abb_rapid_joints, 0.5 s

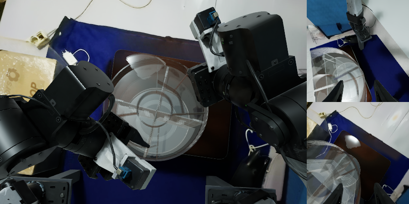R joints 29 87 98 -69 0 2, 319 -131 394, 45 26 -85, 46 -89 -3, 50. L joints -47 88 94 -72 41 64, 143 -8 396, -28 -66 -69, -88 47 -10, 49. Camera 174 -38 835, 16 1 -99, 5 -100 0
T_ROB_R: MoveAbsJ [29.4,87.5,97.7,-68.9,-0.2,1.8], vmax, fine, tool0;
T_ROB_R: g_MoveTo 49.9;
T_ROB_L: MoveAbsJ [-47.2,88.4,93.6,-72.1,41.0,64.3], vmax, fine, tool0;
T_ROB_L: g_MoveTo 49.3;

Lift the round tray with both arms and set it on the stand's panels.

T_ROB_R: MoveAbsJ [29.3,90.7,103.9,-77.0,-0.1,0.4], vmax, fine, tool0;
T_ROB_R: g_MoveTo 50.2;
T_ROB_L: MoveAbsJ [-47.3,91.9,99.5,-80.5,41.6,62.5], vmax, fine, tool0;
T_ROB_L: g_MoveTo 50.5;
